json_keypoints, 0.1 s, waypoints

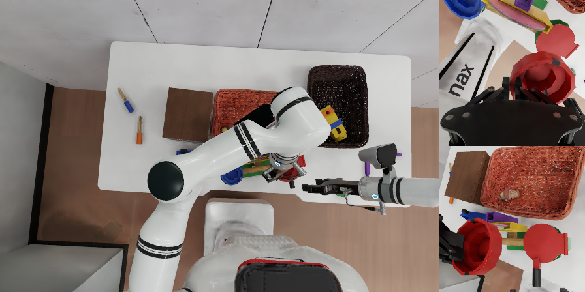R 233 -155 242, -3 57 -82, 24 -80 -56, 58. L 258 -37 290, -30 -14 -94, 60 -80 -8, 6. Camera 275 115 955, 8 1 -100, 5 -100 -1
{"right": {"points": [236.5, -222.6, 340.5, 223.4, -123.5, 263.4, 242.1, -185.8, 219.9]}, "left": {"points": [294.0, -21.1, 403.3, 265.7, -47.8, 289.1, 249.9, -26.9, 291.1]}}

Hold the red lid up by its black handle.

{"right": {"points": [241.7, -212.1, 323.1, 223.6, -116.4, 242.7, 241.4, -180.8, 200.7]}, "left": {"points": [294.7, -23.8, 409.8, 271.3, -45.3, 293.7, 260.3, -28.6, 294.5]}}
